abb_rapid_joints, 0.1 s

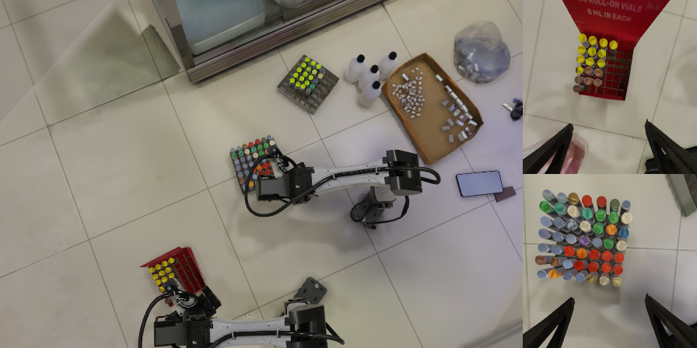R joints 40 92 70 -61 21 66, 274 -61 117, 31 -19 -93, -45 -89 3, 92. L joints 41 87 72 -64 19 54, 266 372 150, 36 -12 -92, -27 -96 2, 92. Camera 179 174 1436, 11 -16 -98, -80 -60 0
T_ROB_R: MoveAbsJ [40.1,92.5,70.0,-61.0,20.8,65.7], vmax, fine, tool0;
T_ROB_R: g_MoveTo 91.8;
T_ROB_L: MoveAbsJ [40.9,86.6,71.7,-63.7,19.4,54.1], vmax, fine, tool0;
T_ROB_L: g_MoveTo 91.8;

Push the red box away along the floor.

T_ROB_R: MoveAbsJ [46.9,100.8,77.6,-63.1,24.7,81.5], vmax, fine, tool0;
T_ROB_L: MoveAbsJ [45.7,93.3,70.1,-59.5,23.6,68.9], vmax, fine, tool0;
